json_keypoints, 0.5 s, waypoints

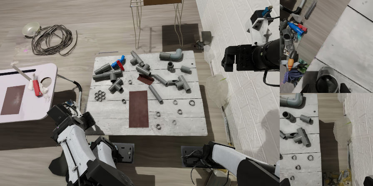R 273 -254 306, 45 1 -89, 0 -100 -1, 95. L 135 344 38, 32 22 -92, 56 -83 0, 39. Camera 0 0 700, 39 12 -91, 5 -99 -11
{"right": {"points": [218.6, -254.9, 412.5, 273.3, -196.5, 306.2, 272.8, -311.1, 304.8]}, "left": {"points": [96.0, 318.1, 148.3, 151.5, 319.8, 37.9, 118.0, 368.9, 37.8]}}

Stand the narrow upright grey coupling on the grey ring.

{"right": {"points": [218.6, -254.8, 412.5, 273.3, -196.4, 306.2, 272.8, -311.0, 304.8]}, "left": {"points": [99.2, 319.3, 146.5, 157.4, 323.5, 37.6, 123.6, 372.4, 37.6]}}
